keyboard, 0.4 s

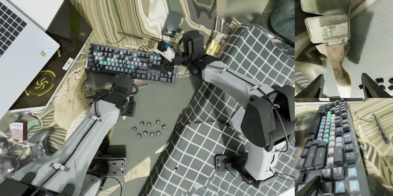R 46 577 165, -86 51 10, 21 16 96, 74. L -98 573 -69, 0 98 -21, 99 -2 -12, 61. Camera 605, 1 100 -3, 100 -1 0

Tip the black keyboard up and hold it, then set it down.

R> a1 r4 w1 i1 z18 L> r52
